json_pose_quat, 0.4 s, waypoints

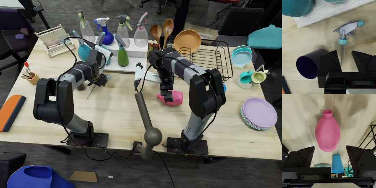R 265 -155 105, 1 -31 -95, 100 1 1, 92. L 327 263 65, 39 20 -90, -28 -91 -32, 42. Camera -186 -20 849, 49 2 -87, 7 -100 1
{"right": {"position": [0.265, -0.155, 0.105], "rotation": [0.116, 0.697, 0.700, -0.108], "gripper": 0.092}, "left": {"position": [0.327, 0.263, 0.065], "rotation": [0.135, -0.960, 0.169, -0.178], "gripper": 0.042}}

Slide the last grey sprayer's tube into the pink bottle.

{"right": {"position": [0.276, -0.156, 0.075], "rotation": [0.131, 0.713, 0.684, -0.079], "gripper": 0.093}, "left": {"position": [0.337, 0.266, 0.050], "rotation": [0.129, -0.959, 0.165, -0.193]}}
